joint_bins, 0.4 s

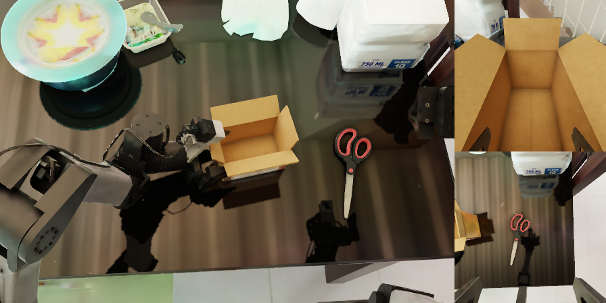R joints -14 77 99 -85 -5 -11, 273 -359 301, 45 -1 -89, -4 -100 0, 91. L joints -35 122 51 52 43 13, 330 -54 56, 17 -95 -26, -98 -18 2, 79. Camera -4 -4 858, 38 -5 -92, -6 -100 4

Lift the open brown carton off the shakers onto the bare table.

128 128 128 128 128 128 255 128 128 128 129 127 128 191
